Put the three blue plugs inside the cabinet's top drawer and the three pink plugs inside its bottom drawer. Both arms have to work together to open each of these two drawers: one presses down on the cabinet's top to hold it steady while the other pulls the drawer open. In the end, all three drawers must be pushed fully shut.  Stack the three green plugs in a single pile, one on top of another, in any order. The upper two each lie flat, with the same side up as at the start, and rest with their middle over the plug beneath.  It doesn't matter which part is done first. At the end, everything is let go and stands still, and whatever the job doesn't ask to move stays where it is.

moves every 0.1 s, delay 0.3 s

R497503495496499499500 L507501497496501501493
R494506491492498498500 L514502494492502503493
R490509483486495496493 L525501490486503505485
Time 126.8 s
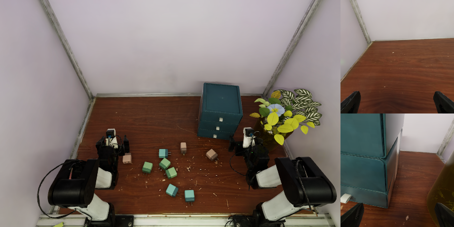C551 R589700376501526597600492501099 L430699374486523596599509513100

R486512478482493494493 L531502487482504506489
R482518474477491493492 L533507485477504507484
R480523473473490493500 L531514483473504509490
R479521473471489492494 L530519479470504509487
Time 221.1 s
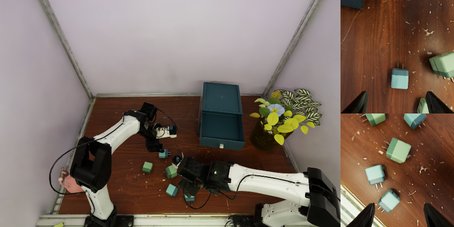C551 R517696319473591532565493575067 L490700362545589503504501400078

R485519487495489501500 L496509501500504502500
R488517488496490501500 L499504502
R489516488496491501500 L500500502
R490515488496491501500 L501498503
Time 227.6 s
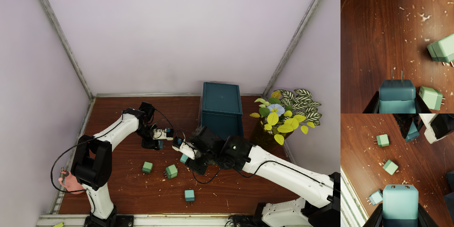C551 R520670331462586532546487588040 L486700361540592500497501400041

R517481519503496498490
R520477526504496498490
R514481520503497499490
R513486520503496498490
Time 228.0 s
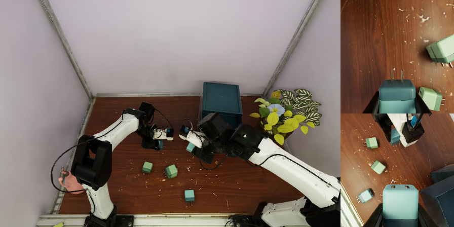C551 R526662339462585537547483587040 L486700361541591499497501400041

R515490522502495498490
R517487530503496499490
R513489523503497499490
R510492522503495500490
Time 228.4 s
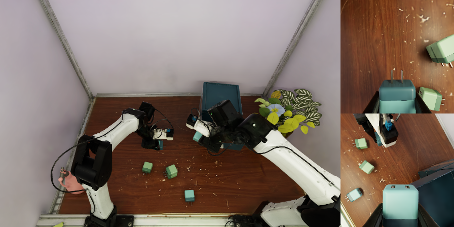C551 R532657348463584540547479586040 L486700361541591499497501400041

R511495525503494500490
R515495533503495500490
R511495527503496500490
R507496526504495501490
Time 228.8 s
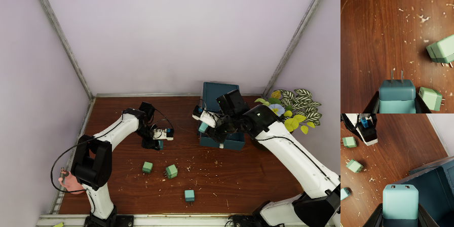C551 R538656357464583543547477585040 L486700361541591499497501400041

R505497525504495502490
R505497528505495503490
R506498529505496503490
R501496522505496503490
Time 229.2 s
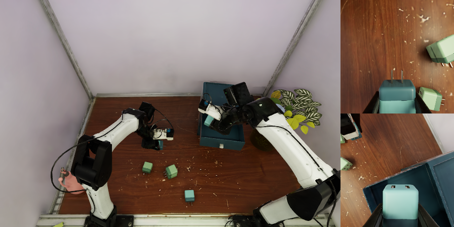C551 R545657367465583543546475585040 L486700361541591499497501400041

R498495518504496503490
R497494516504496503490
R498494515504497503490
R499495514504497502490
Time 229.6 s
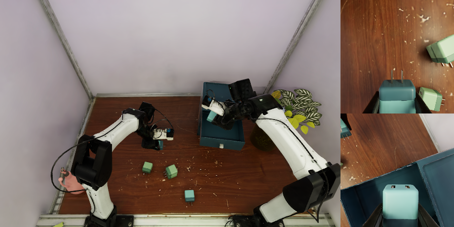C551 R548659373464582544546475585040 L486700361541591499497501400041

R498495513503497502490
R498495513503498502490
R498496513503498503490
R498495511503498503490
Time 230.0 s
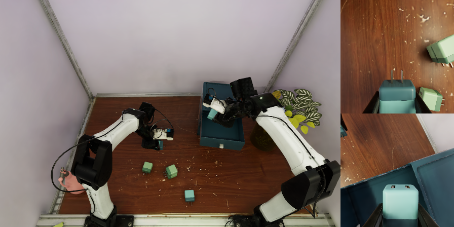C551 R549660376464582545545474585040 L486700361541591499497501400041

R497494508503498502490
R495495506502498502490
R494495505502498502490
R494495505502498502490
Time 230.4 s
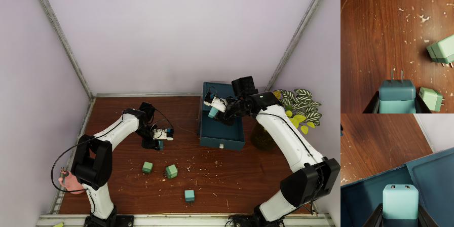C551 R550660378463581546546473585040 L486700361541591499497501400041

R494495504502498502490
R495495504
R496496502
R498497501
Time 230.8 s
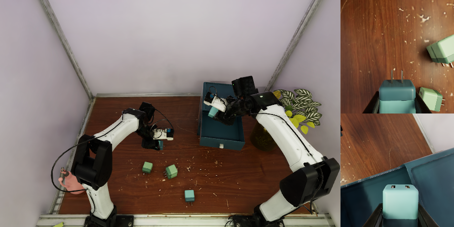C551 R549660379462580546545473585040 L486700361541591499497501400041

hold
hold
hold
R500513500497500499490
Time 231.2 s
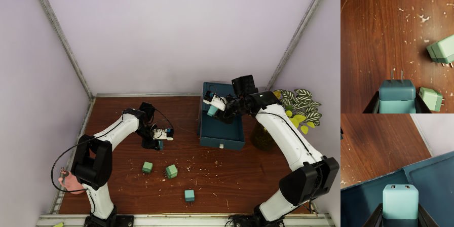C551 R549659379461579547545472585040 L486700361541591499497501400041

R500526500494500497490
R500535500492499497490
R501541498491499496490
R503532497493500497490
R502519496496500498490
R502510497
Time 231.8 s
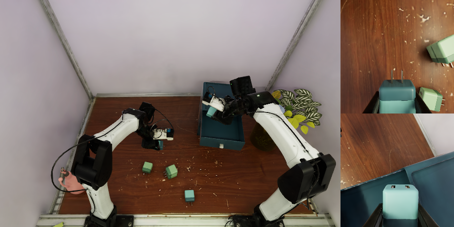C551 R548665380462582543544475587040 L486700361541591499497501400041

R502508497
R502509496
R502509495497500498490
R502507495
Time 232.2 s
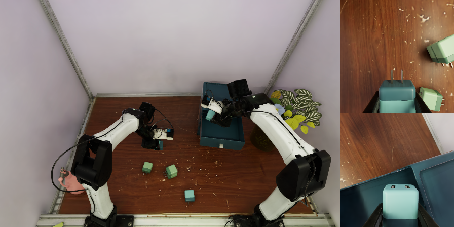C551 R548667380462583541543476587040 L486700361541591499497501400041

R502504497
R502513497497500498490
R502523497495500497490
R502526498494500497490
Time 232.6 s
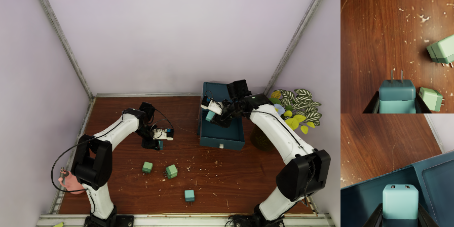C551 R548669380463583540543477587040 L486700361541591499497501400041

R501523502495500497490
R500517504497500498490
R500513504
R500507503
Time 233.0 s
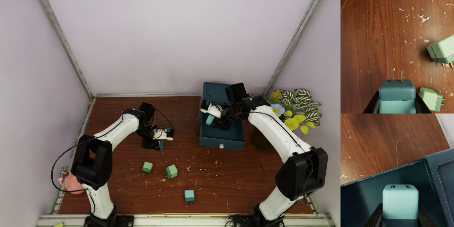C551 R549676378464587535542482589040 L486700361541591499497501400041

R500504503
R500502503
R500502503
R501502502500500499514
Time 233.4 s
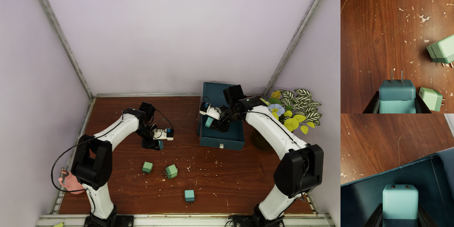C551 R549678379465587534542483589040 L486700361541591499497501400041

R501502502500500499511
R500502502500500499509
R500501502
R500501501
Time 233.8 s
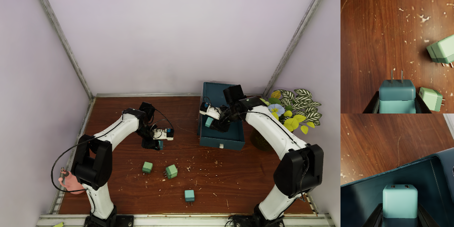C551 R549678379465587534542482589051 L486700361541591499497501400041

hold
R500489500502500501500
R500479500504501502500
R499464500507501503500
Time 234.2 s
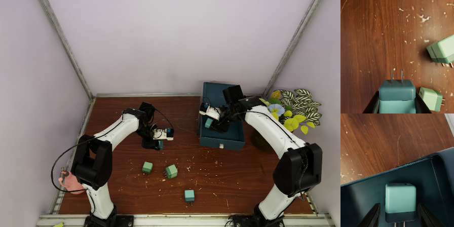C551 R549679379466588534542482589051 L486700361541591499497501400041

R500450499510501504500
R500453497509501504500
R499450489508503505500
R498451483507504505500
R498461484504504504500
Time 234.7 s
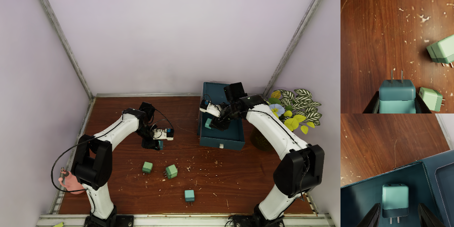C551 R549671381464585539542477588051 L486700361541591499497501400041

R495465474502507504510
R493470466500510504510
R492474459498512504505
R493481454496515504508 L504493501500497500490
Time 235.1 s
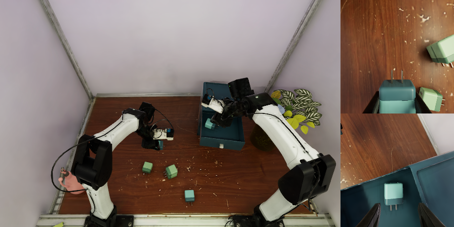C551 R548661378463581545545474585055 L486700361541591499497501400041

R495491452494517504508 L508486501501495499490
R496499451492519503500 L511480501501493498490
R500500464493516502500 L509482499501494498490
R501503466494517502505 L515474498501492497490
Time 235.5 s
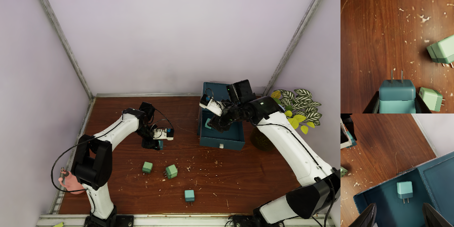C551 R542654365464580548553476581068 L487700362541591500499501400041

R500508465494518502505 L519464497502490495490
R498513458493520502500 L524454499503487494490
R500507467495516502500 L519459498503489494490
R502509471496518502500 L519459498502489494490
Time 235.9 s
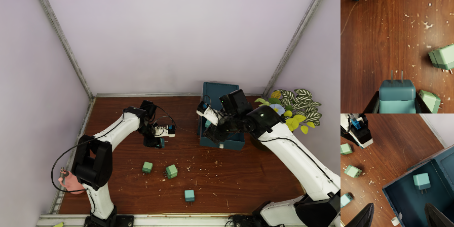C551 R539656354469583546563481576072 L490696363542591502506500400041

R502514471496519502500 L520461497500488494490
R500520465495520501500 L525457497500487492490
R501514472497517502500 L521463496501489493490
R502515477497519502506 L521464496500489493490
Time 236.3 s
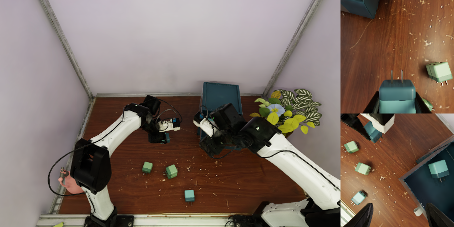C551 R536660343473585545571486569072 L496686364546588509517501401041

R502518477498520502506 L523462496499488492490
R500523472497521502500 L529456498500488491490
R501518478498517502500 L524464498500490492490
R502518481499518503500 L524469498498490492490
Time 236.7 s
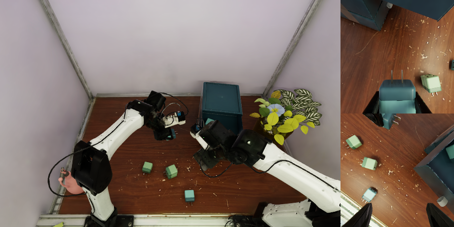C551 R532667333479588543578489561078 L503677364550586513527499404041

R500522482499519503500 L526474498496489493490
R497528477498520502500 L532470499496489492490
R497521483499517503500 L528477499497491493490
R496523487500519503500 L528481499496490493490
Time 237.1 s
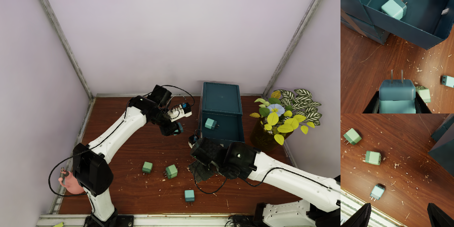C551 R531675324484590542585491552078 L510667364555581518535497406041

R496526487500520504500 L530483500496489492490
R493532482500520503500 L537479502496489491490
R495526487500517503500 L532481502498491492490
R494526489500518504500 L534481504498491491490
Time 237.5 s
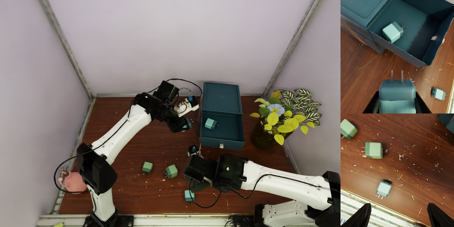C551 R528683317489591540591493540078 L519660364559578520543491410041

R494527489501519505500 L536483504498489491490
R492533485501520504500 L544482505497489489490
R495526489501516503500 L537485504499491491490
R496521493502516504500 L538488505499490490490
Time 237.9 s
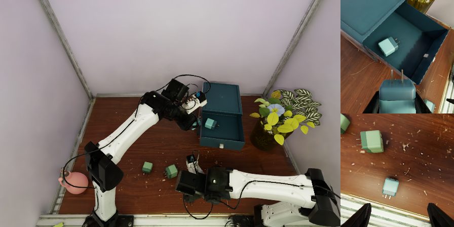C551 R525693311492592539596496528078 L528656364562575521549484414041

R497517495502515504500 L540490506499489490490
R497519493502514503500 L548490506499488488490
R501515496502510501500 L551494506500489488490
R504508500502508501500 L547496506500489489490
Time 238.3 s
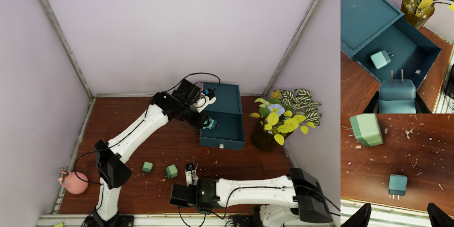C551 R521702306495592538599499515078 L539655364565572524554477419041

R506501503503505500500 L540496507501490490490
R506499504503504499500 L534493508502490490490
R508499503503503498500 L526490507503492491490
R508499503503502498500 L523489506503493492490
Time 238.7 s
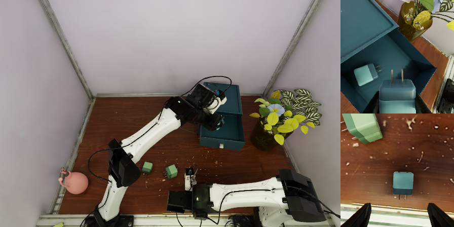C551 R520706304495593538600502508078 L552658364567569526559471425041

R507499503503501498500 L521488506504495492490
R506499502 L521489505504496493490
R505499502 L520492503503496493490
R503499501 L519492503503497494490
